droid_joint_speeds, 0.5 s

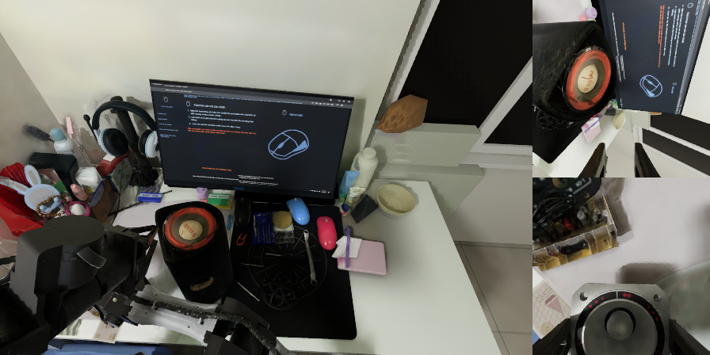R joints 75 143 130 -52 14 28, 188 321 66, 34 33 -88, 70 -71 0, 76. L joints -31 57 104 -82 -14 -100, 186 165 426, 81 -20 -55, 53 -13 84, 24. Camera -52 -37 872, 66 1 -75, 5 -100 2

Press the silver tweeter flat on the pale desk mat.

[0.00, 0.02, 0.04, -0.04, 0.01, 0.00, 0.00, 0.00, 0.00, 0.00, 0.00, 0.00, 0.00, 0.73]
